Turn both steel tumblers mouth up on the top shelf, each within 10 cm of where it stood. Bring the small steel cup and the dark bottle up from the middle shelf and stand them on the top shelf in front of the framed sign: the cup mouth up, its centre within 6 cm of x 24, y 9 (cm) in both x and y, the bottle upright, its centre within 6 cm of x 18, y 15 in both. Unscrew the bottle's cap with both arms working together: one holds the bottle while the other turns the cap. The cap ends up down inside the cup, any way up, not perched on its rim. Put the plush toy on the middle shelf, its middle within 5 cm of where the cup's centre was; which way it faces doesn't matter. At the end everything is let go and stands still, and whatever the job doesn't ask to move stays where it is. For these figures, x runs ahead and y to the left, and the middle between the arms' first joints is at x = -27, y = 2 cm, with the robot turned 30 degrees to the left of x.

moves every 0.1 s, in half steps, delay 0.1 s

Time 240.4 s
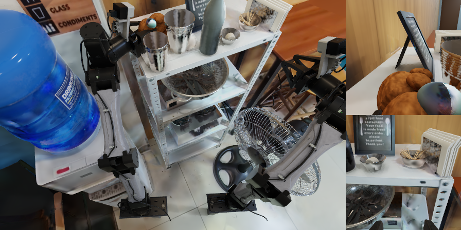C561 R581607355454509588589500546042 L479601386572495569569502428046

L498512510
L496512510
L496512510
L496512510
L498512510
L498512510
L499510508
L499510508
L499510508
L499510508
L499510508
L499510506
L499506504
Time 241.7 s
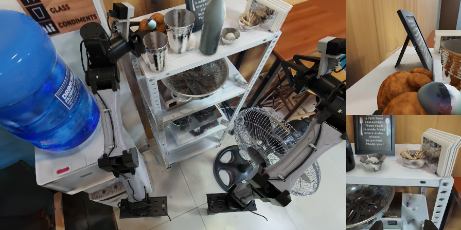C561 R581607355454509588589500546042 L479601386572495569569501427046

hold
hold
L501496496
L501496496
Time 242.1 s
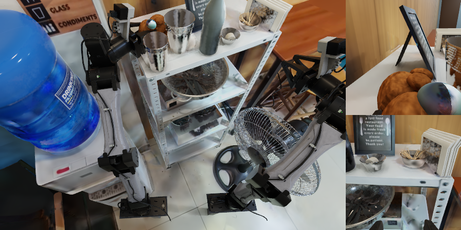C561 R581607355454509588589500546042 L479602387572496569569500428046

L481484491504492499500
L460474486508486499500
L445466489513472496500
L441452491519460493500
L449440478524452492500
L451428466528448490500
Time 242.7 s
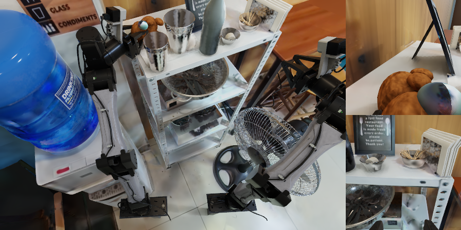C561 R581607355454509588589500546042 L470606390563497577577496437046

L451430438526452492500
L452438417521456493500
L459448398517464497500
L465454391512470498500
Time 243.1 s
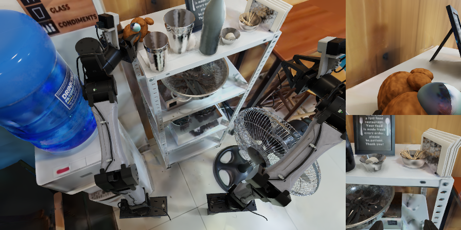C561 R581607355454509588589500546042 L464605384546494589589495454046

L471460388510478500500
L481468418508484501500
L488484421502488500500
L493498420498492500500
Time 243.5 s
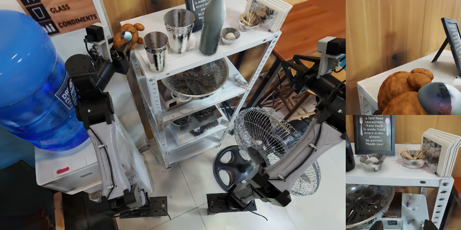C561 R581607355454509588589500546042 L460600370537490593593497463046

L492508408494492501500
L499498419498494502500
L512490411501498504500
L519496406499502506500
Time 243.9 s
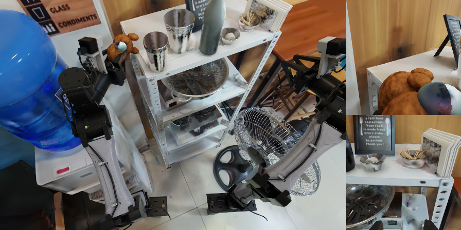C561 R581607355454509588589500546042 L457602360531493595595494469046

L518504398497500506500
L519500418
L531500418499502506500
L535504419
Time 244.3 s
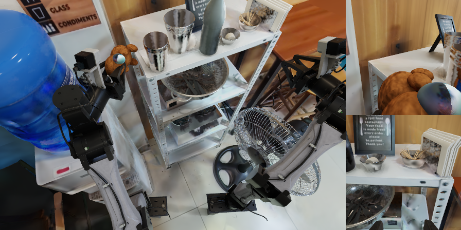C561 R581607355454509588589500546042 L458601347529495596596495471046

L534510414497500504500
L550508413
L566506417501502506500
L552508441501500506500
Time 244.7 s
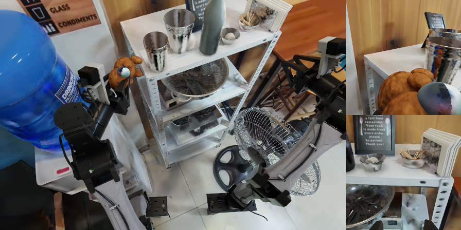C561 R581607355454509588589500546042 L463602335529496595595495470046

L548514463501498506500
L546518479499496504500
L556526491499498504500
L552526494499494504500
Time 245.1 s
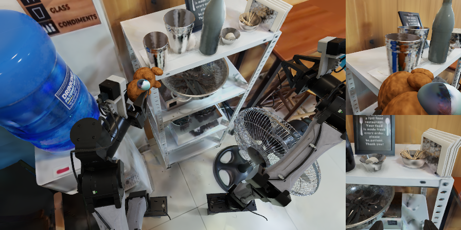C561 R581607355454509588589500546042 L477603327539496592592497461045

L547522497501490504500
L544514501503488505500
L518504503506484503500
L519500507508484501500
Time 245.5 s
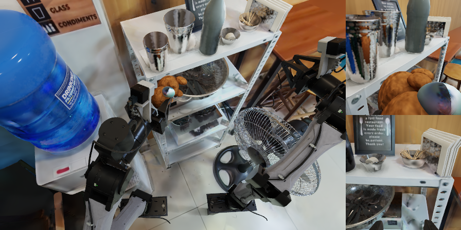C561 R581607355454509588589500546042 L492610326547502588588497453045

L533500511508486501500
L559504509508494499500
L537494512511492498500
L530492513511490496500
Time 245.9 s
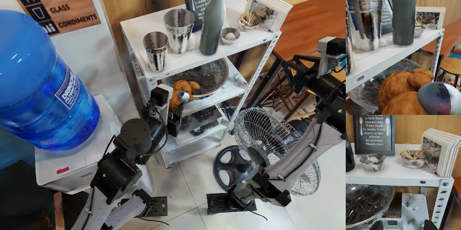C561 R581607355454509588589500546042 L501615327548507588588499452045

L537486508511492494500
L560490504509498491500
L546486503509496491500
L545490507508494489500
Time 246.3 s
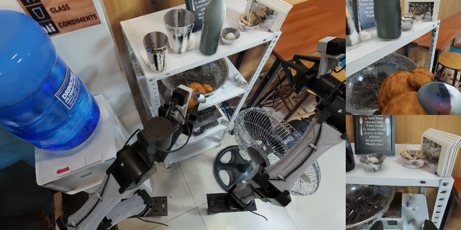C561 R581607355454509588589500546042 L511620329548510587587502451045

L549494508508494489500
L562496508508496487500
L549494508506496485500
L551498512504496485500
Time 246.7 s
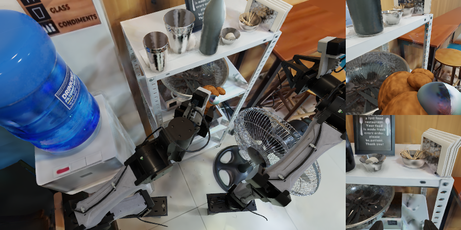C561 R581607355454509588589500546042 L522624330549512586587504450045

L553498512505494483500
L563502514505496483500
L551500510504496485500
L548502516504494485500
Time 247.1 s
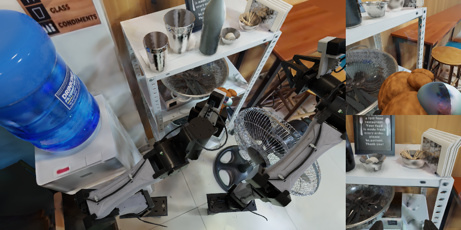C561 R581607355454509588589500546042 L531629332549514586587504450045

L548502518505494483500
L559508524504494485500
L548506518504494486500
L547508522504494486500
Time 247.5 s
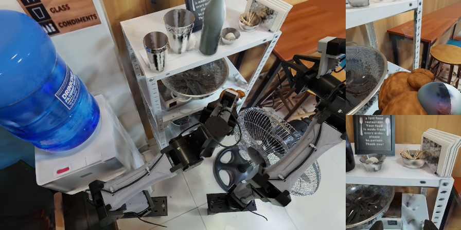C561 R581607355454509588589500546042 L540635336548515587587503451045

L545506525504492485500
L551512534505492483500
L540506527504494485500
L537504532506492485500
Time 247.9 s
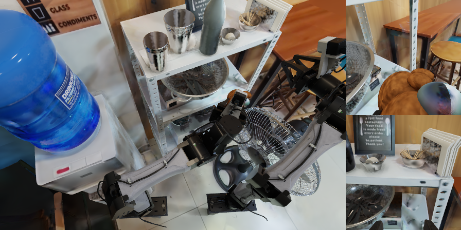C561 R581607355454509588589500546042 L550644341546518587588504453045

L534500540507492483500
L540506551506490485500
L532498542506492485500
L527490549509490483500
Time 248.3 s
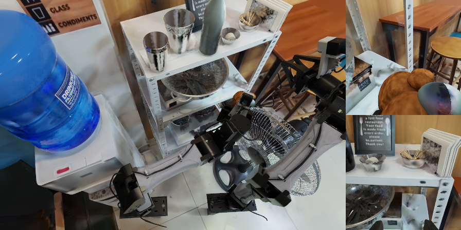C561 R581607355454509588589500546042 L558653347544520587588506454045

L524474554511490480500
L530476566511490480500
L524472552511492482500
L522478552511494482500
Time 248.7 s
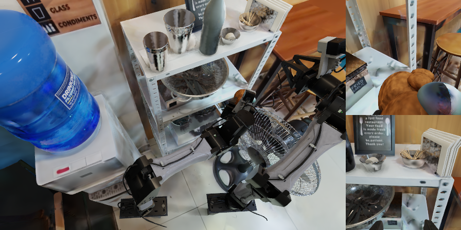C561 R581607355454509588589500546042 L562660355540522589590507457045

L521478556513494482500
L525482569513494482500
L522476554513496484500
L520482554512496486500
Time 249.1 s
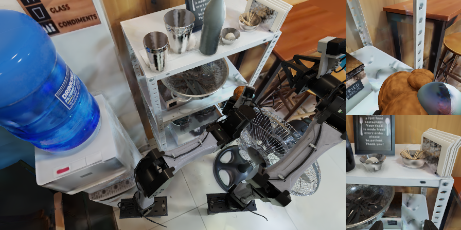C561 R581607355454509588589500546042 L565667364536522591592507462045

L518478551512498486500
L519478558513498484500
L516480551512498486500
L513478543512500488500
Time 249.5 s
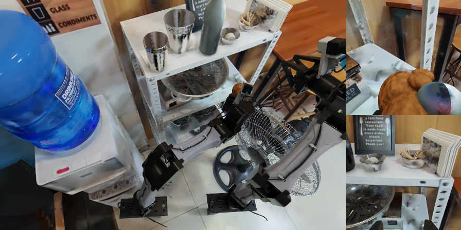C561 R581607355454509588589500546042 L566673373533522592593507465045

L515472533512500488500
L514466529512500488500
L512462524512500488500
L511464522512500488500
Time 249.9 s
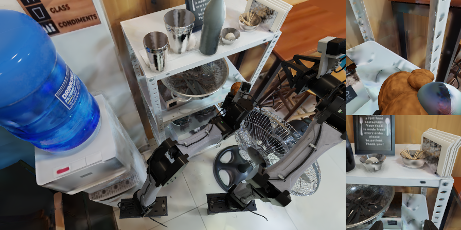C561 R581607355454509588589500546042 L567677377532522592594507466045

L509464520512500490500
L509466522512500490500
L509466522512502490500
L509464520512502490500
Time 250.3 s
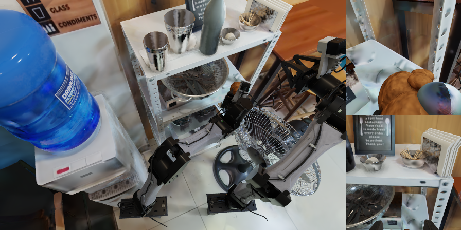C561 R581607355454509588589500546042 L567679380531522593594508467045

L510460516512502490500
L512456512512502488500
L513454508512502488500
L511454508512502488500
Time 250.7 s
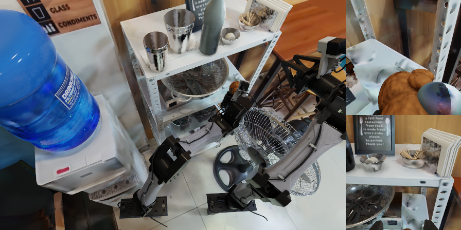C561 R581607355454509588589500546042 L566680381530523593594508467045

L511456508512502488500
L511456508510502487500
L509460506510502489500
L506472503507502493500
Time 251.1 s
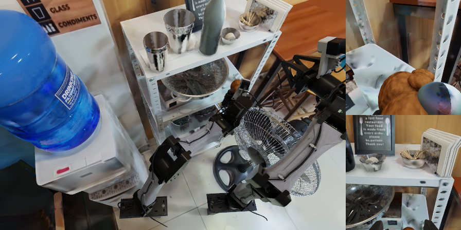C561 R581607355454509588589500546042 L567676382531519593594506467045

L502490502
hold
hold
L500504500
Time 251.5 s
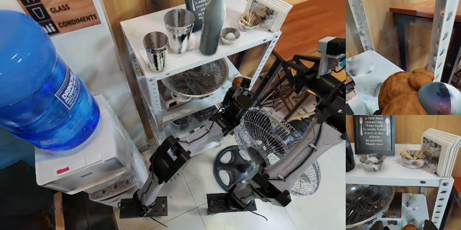C561 R581607355454509588589500546042 L568673382533515593594504466045

L500506498
L500506498
L500506500
L500506500
L500506500
L500504500
L500506500
L500504500
L500504500
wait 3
L501506518502494498500
L504510539505490497500
L503512555507486495500
L500508561511484494500
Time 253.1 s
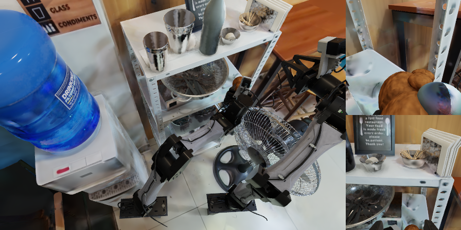C561 R581607355454509588589500546042 L570677385532516593594505467045

L496498562514482490500
L494486562518480489500
L495482560518478487500
L493482560520476487500
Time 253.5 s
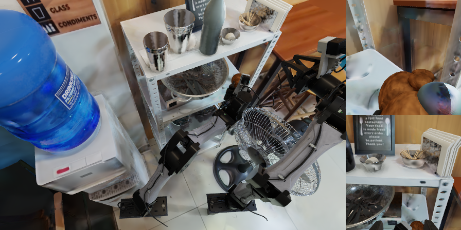C561 R581607355454509588589500546042 L571682395527513596596505473045

L493488556518476487500
L494494552516476488500
L492496547511480492500
L491494543509484493500
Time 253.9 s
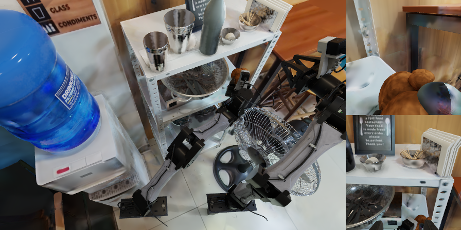C561 R581607355454509588589500546042 L573684403520506598598502480045

L489492531507488495500
L488494526505490497500
L488500522502492500500
L493504521502492500500
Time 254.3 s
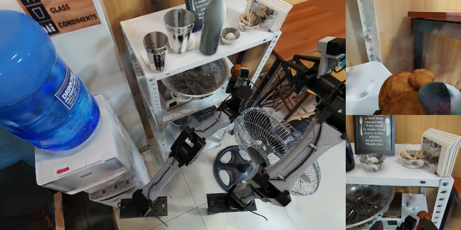C561 R581607355454509588589500546042 L573683409516501599599499484045

L493510519500494502500
L493514517500494502500
L491516517498494502500
L491514519
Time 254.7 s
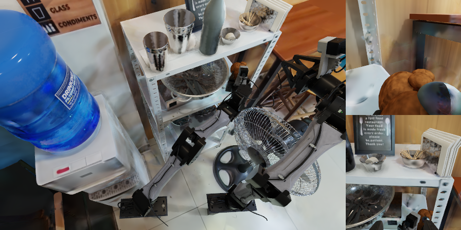C561 R581607355454509588589500546042 L573684412515499599599499485045

L492512513
L493508509
L493508503
L496506501
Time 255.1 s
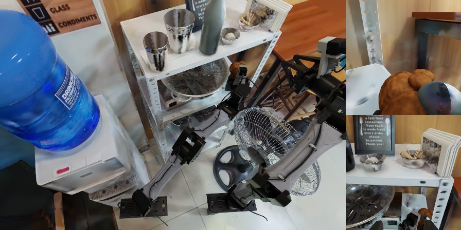C561 R581607355454509588589500546042 L573685414514499599599499486045

L496506501
L496506501
L496504501
L496502501
L496502501
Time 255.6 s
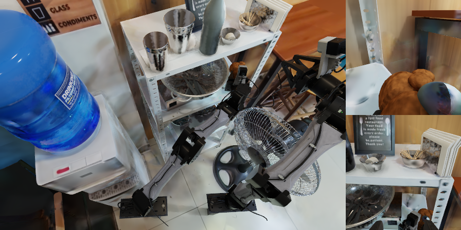C561 R581607355454509588589500546042 L573685414514500599599499486045

hold
hold
hold
hold
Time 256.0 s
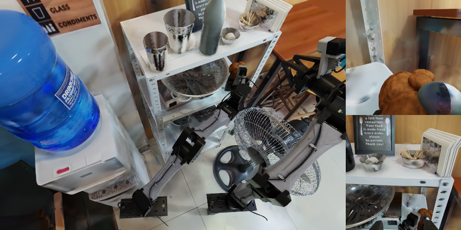C561 R581607355454509588589500546042 L572686414513501599599500487045

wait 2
L500500500
L500504500
L500504500502500498514
L500504500502500498512
L500504500502500498506
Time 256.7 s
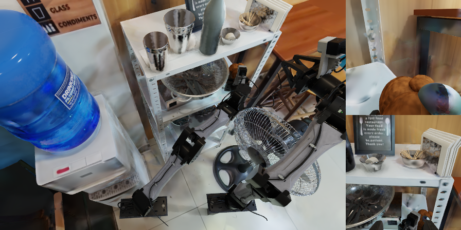C561 R581607355454509588589500546042 L572686414513500599599500487054

L500504500
L500506500
L502506500
L502508500
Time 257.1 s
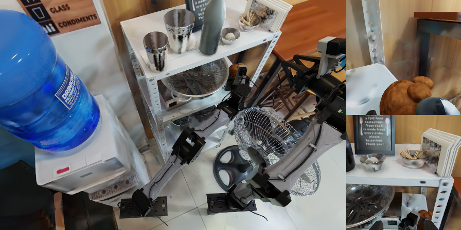C561 R581607355454509588589500546042 L572685414513499599599499487057

L502512500
L499504492
L497494483502500498500
L495484471
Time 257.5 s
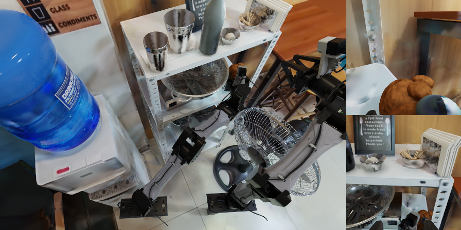C561 R581607355454509588589500546042 L572687414512499599599499488057

L494456459
L494458448498500500500
L497456441
L505450430494508501500
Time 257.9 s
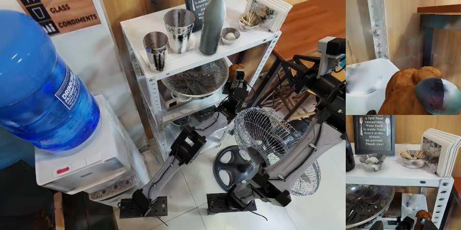C561 R581607355454509588589500546042 L570688412511499599599500489057

L510444425491514503500
L508440426489520504500
L507434432489522504500
L503426432487524504500
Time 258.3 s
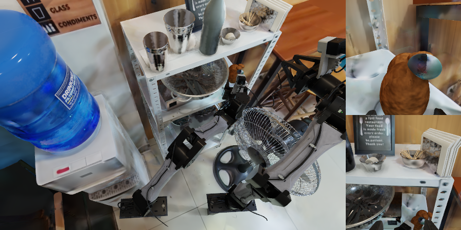C561 R581607355454509588589500546042 L569689403514506599599505486057

L505422428488526502500
L506426422488526502500
L508434424490524500500
L509442431490522500500
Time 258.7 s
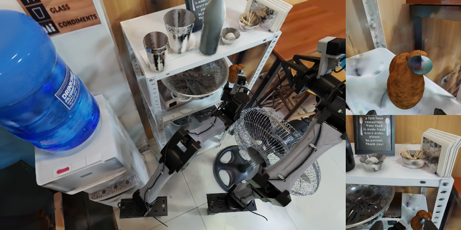C561 R581607355454509588589500546042 L567684395521512597597507478057

L510454447492518499500
L505448440494516497500
L499440429494516497500
L500438435497514495500
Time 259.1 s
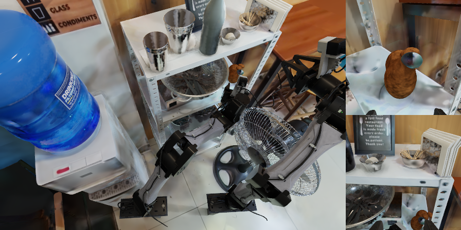C561 R581607355454509588589500546042 L567683390525516595596508473057

L504432450499514492500
L505442466501510492500
L502458472499510496500
L504464474499508496500
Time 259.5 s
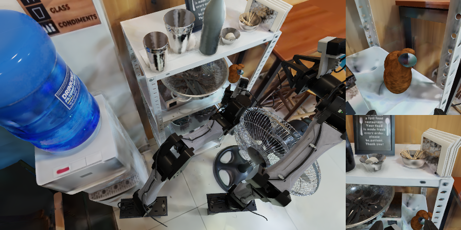C561 R581607355454509588589500546042 L567679386528516595595507471057

L504464474499508496500
L504462476501508496500
L503466482501506496500
L502480490
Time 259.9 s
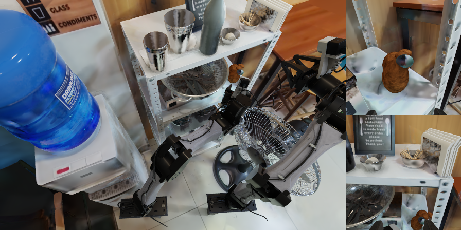C561 R581607355454509588589500546042 L567675384530517594595506468057

hold
L502510502
L502510502
L502508502
